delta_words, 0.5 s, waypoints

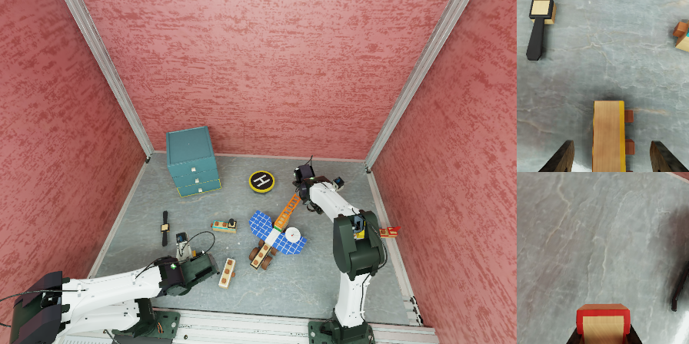R 270 799 499, 53 79 30, 48 1 -88, 30. L -234 825 279, -16 77 62, 97 0 25, 61. Camera 896, 1 77 64, 100 -1 0

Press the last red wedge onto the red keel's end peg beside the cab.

R right 24 up 2 near 69 cw 17 tipright 2 close 30 L near 1 tipnear 1 open 1
